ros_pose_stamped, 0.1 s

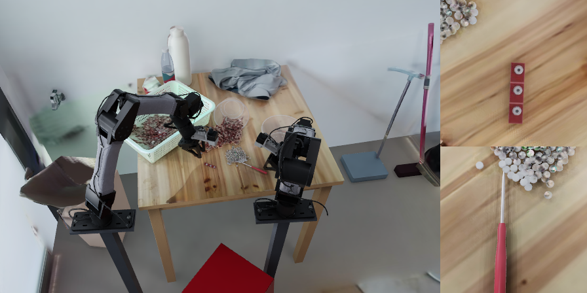R 184 -277 51, 32 48 -82, 84 -54 1, 34. L 250 -28 59, -20 -41 -89, -90 44 0, 33. Camera -654 -44 1064, 68 -4 -73, -6 -100 0
right_pose: {position: {x: 0.1836, y: -0.2771, z: 0.0508}, orientation: {x: -0.836, y: -0.460, z: -0.265, w: 0.140}}
right_gripper: {position: 0.0338}
left_pose: {position: {x: 0.2501, y: -0.0276, z: 0.0590}, orientation: {x: 0.514, y: -0.825, z: 0.124, w: 0.198}}
left_gripper: {position: 0.0334}

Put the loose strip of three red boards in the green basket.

right_pose: {position: {x: 0.1816, y: -0.2769, z: 0.0506}, orientation: {x: -0.839, y: -0.457, z: -0.259, w: 0.144}}
right_gripper: {position: 0.0325}
left_pose: {position: {x: 0.2481, y: -0.0295, z: 0.0590}, orientation: {x: 0.511, y: -0.826, z: 0.120, w: 0.206}}
left_gripper: {position: 0.0324}
